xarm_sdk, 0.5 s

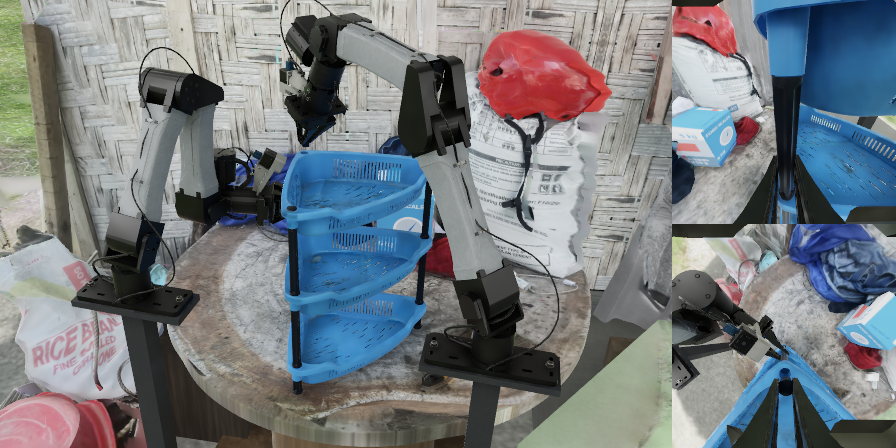R 306 86 423, 27 34 -90, 79 -62 0, 16. L 306 94 276, 24 -97 -6, -97 -24 1, 17. Camera -818 -287 879, 85 23 -48, 27 -96 0
right.set_servo_cartesian([305.6, 86.0, 422.8, 179.9, -26.0, 51.8])
right.set_gripper_position(147)
left.set_servo_cartesian([305.5, 94.3, 275.8, 171.7, -86.3, -68.1])
left.set_gripper_position(158)

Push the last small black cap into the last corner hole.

right.set_servo_cartesian([306.7, 88.5, 412.1, 180.0, -24.5, 51.8])
right.set_gripper_position(18)
left.set_servo_cartesian([304.6, 96.1, 273.0, 165.6, -85.7, -61.6])
left.set_gripper_position(0)
